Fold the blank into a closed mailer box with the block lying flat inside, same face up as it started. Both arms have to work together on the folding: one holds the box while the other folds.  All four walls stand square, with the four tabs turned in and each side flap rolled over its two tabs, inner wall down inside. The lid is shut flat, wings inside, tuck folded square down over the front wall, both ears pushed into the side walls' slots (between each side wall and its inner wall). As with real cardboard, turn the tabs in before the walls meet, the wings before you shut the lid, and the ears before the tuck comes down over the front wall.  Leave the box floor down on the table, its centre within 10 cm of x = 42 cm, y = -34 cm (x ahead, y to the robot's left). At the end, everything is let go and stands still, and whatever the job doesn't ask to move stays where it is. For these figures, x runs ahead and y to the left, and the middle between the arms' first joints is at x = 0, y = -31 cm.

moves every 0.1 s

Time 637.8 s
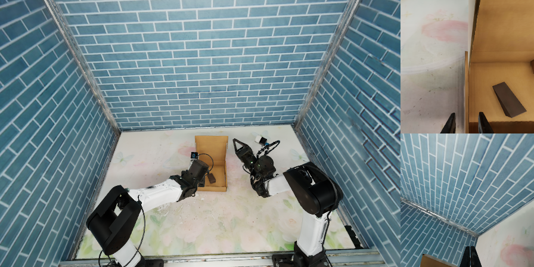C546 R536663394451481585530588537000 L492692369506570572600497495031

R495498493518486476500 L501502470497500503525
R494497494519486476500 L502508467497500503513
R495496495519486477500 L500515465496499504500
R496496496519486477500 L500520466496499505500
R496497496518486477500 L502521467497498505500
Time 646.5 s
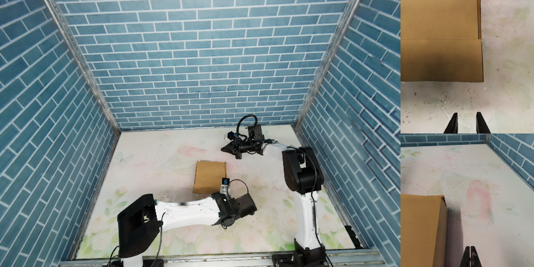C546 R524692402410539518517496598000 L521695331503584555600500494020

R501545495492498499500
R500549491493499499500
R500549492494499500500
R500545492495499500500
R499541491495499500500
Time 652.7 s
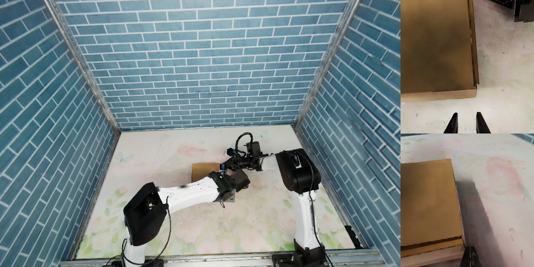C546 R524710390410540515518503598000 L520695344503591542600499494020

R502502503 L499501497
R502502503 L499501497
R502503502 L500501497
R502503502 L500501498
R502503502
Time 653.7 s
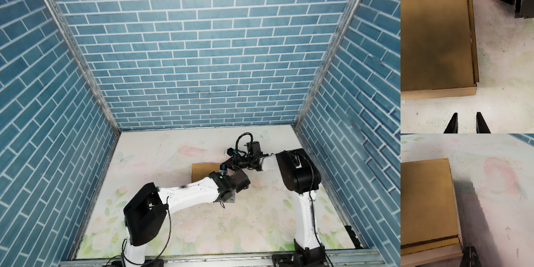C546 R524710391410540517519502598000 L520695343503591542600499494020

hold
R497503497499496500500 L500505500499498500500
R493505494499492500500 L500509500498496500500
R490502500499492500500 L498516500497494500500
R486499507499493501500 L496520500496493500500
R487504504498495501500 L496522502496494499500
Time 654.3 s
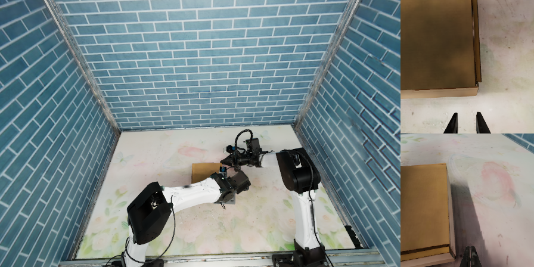C546 R523707394410541516517498599000 L520700343501592539600500497020

R488511497496496501500 L497525502496496500500
R489515490495496500500 L496527505498497500500
R489515490495496500500 L495526507
R491514492495496500500 L495519506
R493514493495497500500 L496512508
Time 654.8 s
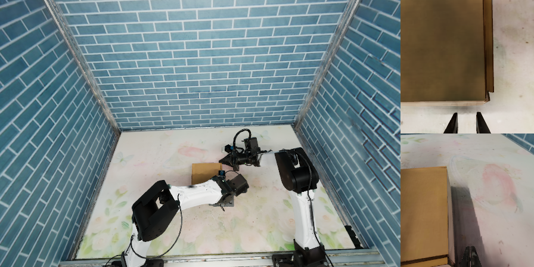C546 R521707394410541515515499599000 L519707343499593536600501498020

R494514494495497500500 L497510509
R494513495496497501500 L496509510
R494513495496497501500 L495509510499499500500
R495510495497497501500 L495507510
R496503496 L496505512498500500500
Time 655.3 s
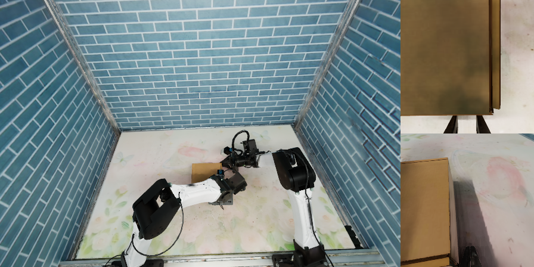C546 R520711392410542512514503599000 L519709345500594535600500500020

R497497499 L498503510
R499496501 L500500510
L501499510
L500499509
L499499508
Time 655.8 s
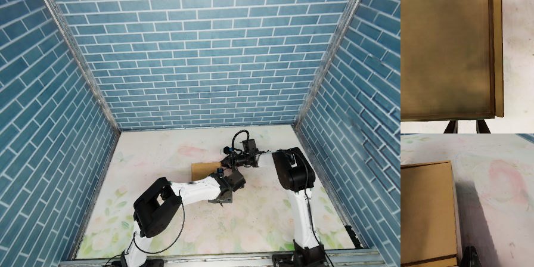C546 R520710392409540510512502599000 L519710347501594534600500499020

L499500506
L499500506
L498500506
L499500506
L499500506
L499500505
L499500504
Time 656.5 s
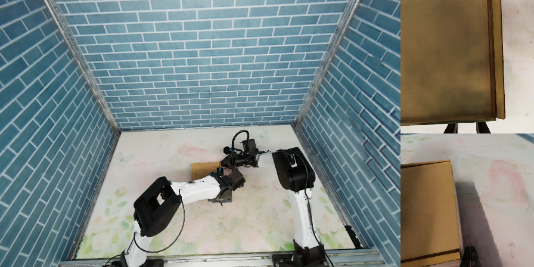C546 R520710392409540510512502599000 L518710348501594534600500499020

L499500503
L500499502
L500499502
L500499502
L500499502
L500499502
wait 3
R500501501 L501499500502500500500
R500501502 L501499498
R505497504 L500497490505500500500
R509494505 L499495482506500500500
R519487500 L497491468508499500530
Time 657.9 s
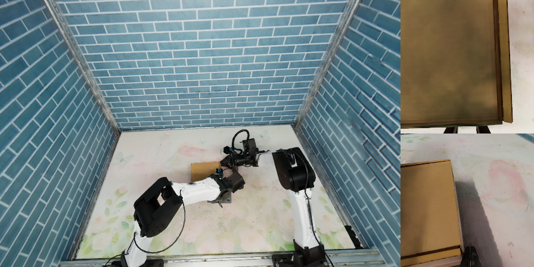C546 R521710392409541510512503599000 L517712347498593537600502500027

R529481497 L498482458509499498530
R525479497 L500478465508499496516
R522471496502499501540 L499478470507498496500
R517468494503498501540 L497483474505497497500
R515467493503498502525 L493487473504498498500
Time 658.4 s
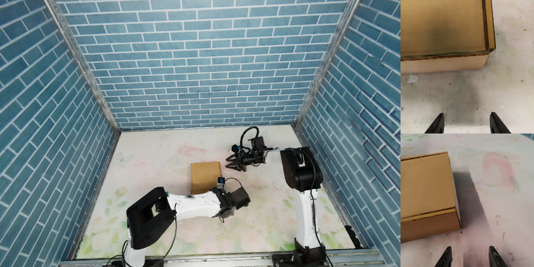C546 R531708392410543511514505599039 L518707336500589546600501499049

R513470494503498502500 L493488472503499499500
R513473496503499502500 L494487475503499499500
R509477497503499502500 L494489482
R506477498503498502500 L493491483
R504477500503498502500 L492493483
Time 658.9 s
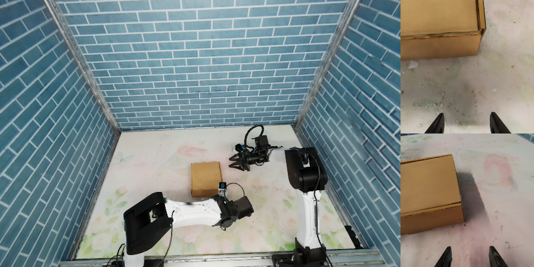C546 R534705391410542510514505599039 L519705331501587550600499500049

R505475502504499502500 L492493481
R506474505504499502500 L493493480
R506474505504499502500 L493492481
R505473505504499502500 L493492482
R503477502504499502500 L493492485
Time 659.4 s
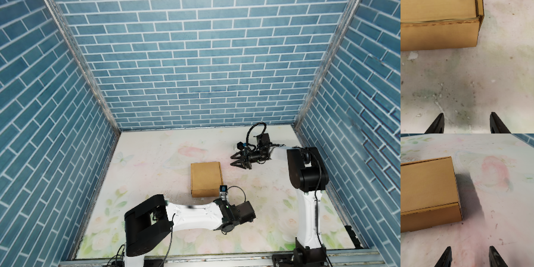C546 R536703392410542510513505599039 L520705327500587550600499500049

R501480500503499502500 L493492488
R500480501503499502500 L493492490
R500480501503499502500 L493492490
R500480501504499502500 L493492490
R500481502504500502500 L493492490
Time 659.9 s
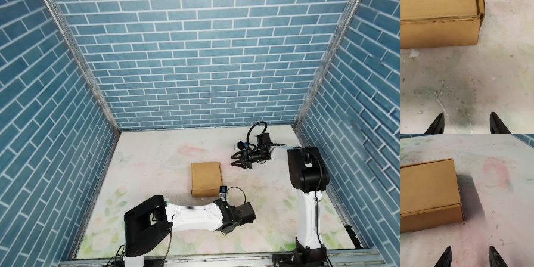C546 R536701392410542509512505599039 L520704327501587550600499500049

R500484502504500501500 L494493491
R500492501 L494498494
R501500501 L495502496
R501504501 L497504498
R501504501 L499502499
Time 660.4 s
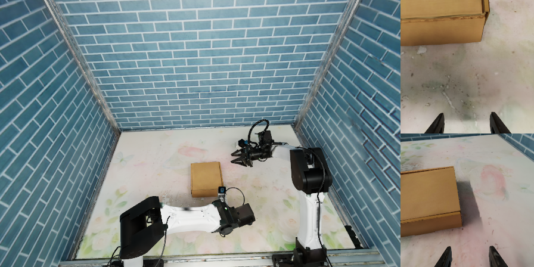C546 R536697392409541510512502599039 L518703325500587550600500500049

R500503500 L501502499
R500504500 L501502499
R500504500 L501501499
R500503500 L502501499
R500503500 L502501499
R500503500 L502501500
R500503500
R500503500
R500503500
R500503500
R500503500
R500503500
R500503500
R500503500
R494505504499499500461 L502502504499499500470
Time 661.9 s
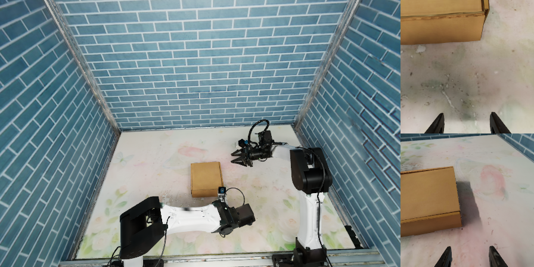C546 R537697392409540511512501599039 L518703325500587549600500500049

R488507508499497500461 L503504508498499500470
R479510513499496500483 L504507515497499500484
R472512512499496500500 L503509521496498500500
R463514511498496500500 L502510524496498500500
R460516513 L502510523497499500500
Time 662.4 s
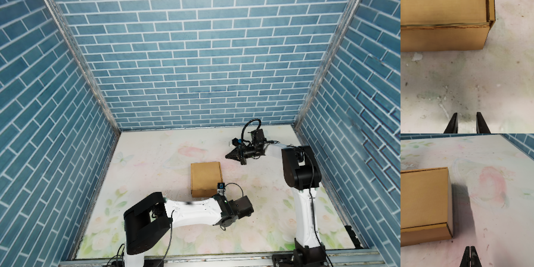C546 R528701398409540506508501600000 L518705330499589546600500504020

R470512513 L503507515
R477515504 L503507516498501500500
R481518496 L504507519497501500500
R486519492 L503509524497500500500
R489521487 L502510525497499500500
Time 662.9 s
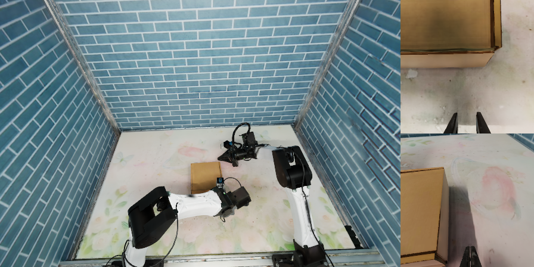C546 R520707397408540506507502600000 L518708337498590543600500505020

R494514490 L502509523
R498508492 L502507521
R499503494 L503504520
R498501493 L502503519
R498498493 L502503517
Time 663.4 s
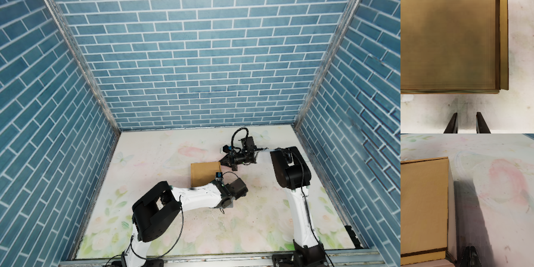C546 R519711395409540505508504600000 L518710344498591541600500506020

R498496494 L501503515
R497493495 L501503510
R496490498 L501502510
R496490498 L501502510
R497490498 L501502512
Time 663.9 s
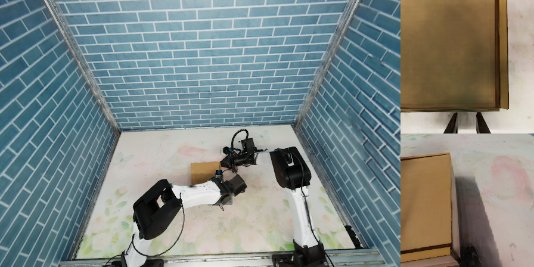C546 R519713393409540506508504600000 L518710347498591541600500505020

R497490498 L501502513
R497490499 L501502511
R498490500 L501502510
R499493501 L501502507
R500497500 L501502507
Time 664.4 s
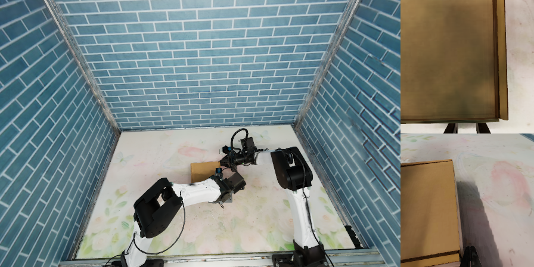C546 R519710393409541506508502600000 L518710349499591541600499505020

L500502506
L500502506
L500502506
L500502506
L500502505
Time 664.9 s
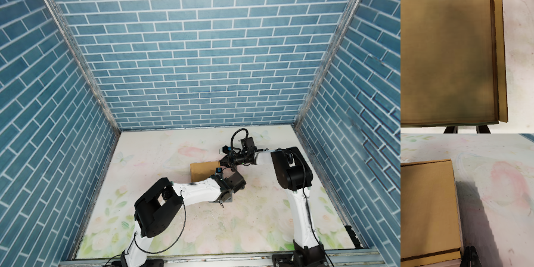C546 R519710393409541507508502600000 L518711350499591541600499504020

L499501504
L499501503
L500500502
hold
hold
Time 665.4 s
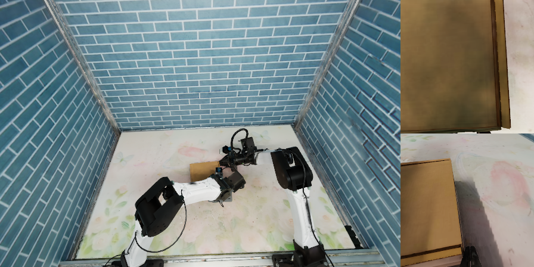C546 R519710393409541507508502600000 L518711350498591541600500504020

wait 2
L500499501
L500499502
R502501499 L501499502
R504501498 L502499502
R507501498 L505499502
R510501498 L508499501
R511500498 L509500500
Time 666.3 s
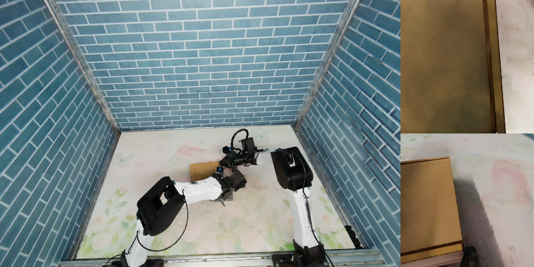C546 R519711393409541507508502600000 L520711351499591541600500505020

R512499497 L510499499
R509498497 L507499498
R509497498 L506499497
R509496498 L507499496
R508495499 L506500495
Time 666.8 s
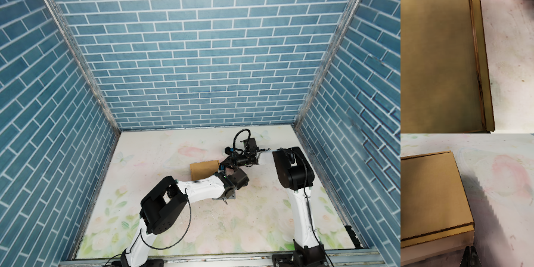C546 R522712392409542506508504600000 L523711353499591542600498505020

R508494501 L505500494
R507494502 L504501493
R505493502 L503501493
R505493503 L501502492
R504493503 L500502492
